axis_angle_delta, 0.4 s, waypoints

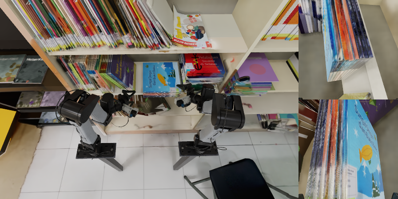R 319 -192 76, 59 74 -31, 47 0 88, 91. L 298 83 61, 62 -73 -29, -23 19 -96, 92. Camera -199 -5 896, 50 -1 -87, -2 -100 0

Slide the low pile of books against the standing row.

right position: 0.6 -2.6 -4.2; rotation: -0.28 -0.90 0.33 19.1; gripper: 9.2
left position: 3.3 -5.1 -2.4; rotation: -0.38 -0.85 -0.37 6.0
